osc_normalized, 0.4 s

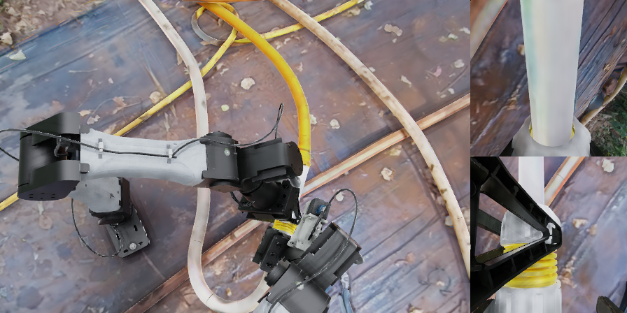R 275 -46 148, 19 37 -91, 65 -74 -17, 76. L 300 2 126, 30 -55 -78, 63 -50 59, 46. Camera 150 -75 1003, 13 25 -96, 89 -45 0

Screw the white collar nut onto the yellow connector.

[-0.001, 0.001, -0.003, -0.003, 0.003, 0.002, -0.65, -0.003, 0.001, 0.000, 0.000, 0.000, 0.000, 0.99]
